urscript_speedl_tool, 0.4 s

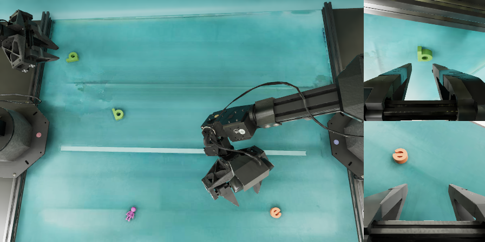R 151 645 -7, 43 58 -69, -85 -1 -53, 46. L -364 640 377, 49 87 10, -22 1 98, 23. Camera 692, -1 96 27, 100 1 0

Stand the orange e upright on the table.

speedl(in_tool([0.022, -0.030, 0.029, 0.00, 0.00, 0.00]), a=5) # right
rq_move(50) # right
speedl(in_tool([0.001, -0.008, 0.018, -0.01, 0.00, 0.01]), a=5) # left
rq_move(154) # left
